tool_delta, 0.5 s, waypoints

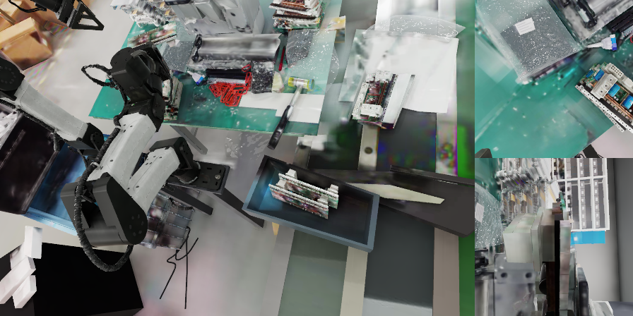R -397 448 570, -22 10 97, 6 -99 12, 7. L -555 393 666, 37 92 16, 61 -11 -79, 93. Camera 668, -29 87 41, 95 32 0

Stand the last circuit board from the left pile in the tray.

R432494461500462542493 L490490486502505502501
